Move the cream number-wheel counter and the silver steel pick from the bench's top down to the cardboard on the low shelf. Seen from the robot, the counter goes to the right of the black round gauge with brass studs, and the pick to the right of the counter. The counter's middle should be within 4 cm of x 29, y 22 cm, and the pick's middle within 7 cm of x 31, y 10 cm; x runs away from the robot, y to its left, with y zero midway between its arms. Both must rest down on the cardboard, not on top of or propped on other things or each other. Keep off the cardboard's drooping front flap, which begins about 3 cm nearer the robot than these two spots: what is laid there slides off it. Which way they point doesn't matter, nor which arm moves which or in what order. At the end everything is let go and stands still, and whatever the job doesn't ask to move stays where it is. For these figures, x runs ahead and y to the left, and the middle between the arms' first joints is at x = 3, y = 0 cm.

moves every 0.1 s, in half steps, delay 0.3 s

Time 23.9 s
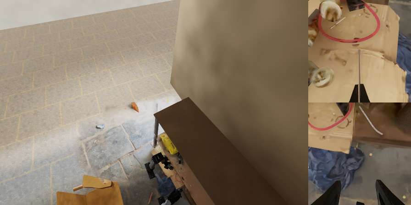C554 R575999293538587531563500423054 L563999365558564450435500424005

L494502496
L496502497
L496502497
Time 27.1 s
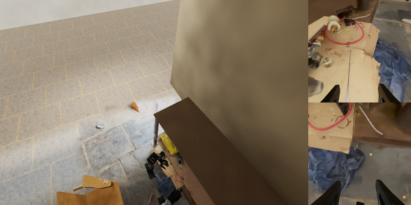C554 R575999293538587531563500423054 L548999368565550443435498424060

hold
L504500503
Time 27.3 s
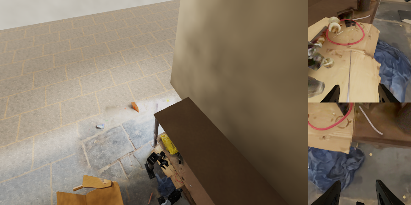C554 R575999293538587531563500423054 L548999369565550443435499424060

L504500503
L504500503
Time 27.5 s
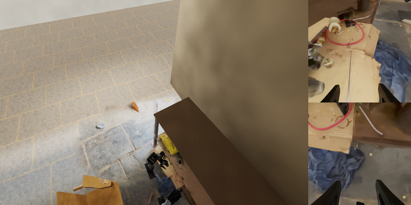C554 R575999293538587531563500423054 L548999369565549443435499424060

hold
hold
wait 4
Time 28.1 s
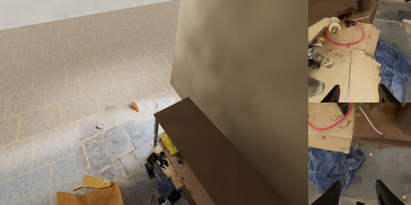C554 R575999293538587531563500423054 L548999369565549443435499424060

hold
hold
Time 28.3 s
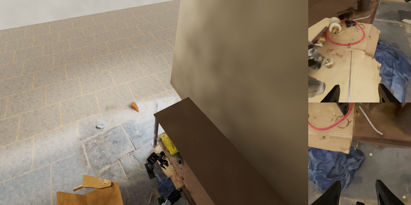C554 R575999293538587531563500423054 L548999369565549443435499424060

hold
hold
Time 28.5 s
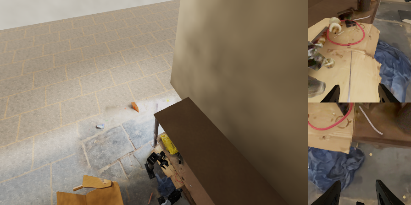C554 R575999293538587531563500423054 L548999369565549443435499424060

hold
hold
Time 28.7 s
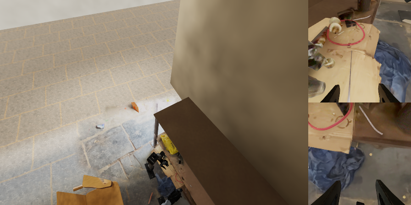C554 R575999293538587531563500423054 L548999369565549443435499424060

hold
hold
